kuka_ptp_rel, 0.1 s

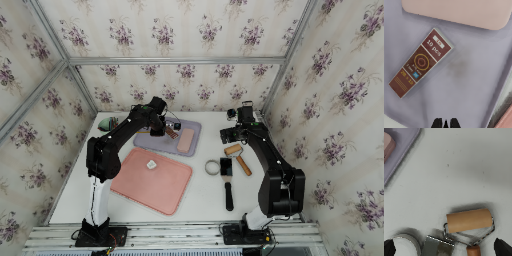R joints 2 91 76 -42 -6 -11, 404 -267 186, 55 14 -82, 25 -97 1, 84. L joints -26 128 119 -60 0 70, 472 81 138, 35 -16 -93, -93 6 -36, 5. Camera -138 -63 878, 65 -2 -76, -2 -100 1

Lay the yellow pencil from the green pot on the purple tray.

R: GRIP(84.6)
L: PTP_REL {A1 -0.46, A2 2.63, A3 1.98, A4 -0.66, A5 -0.27, A6 0.92}
L: GRIP(0.0)
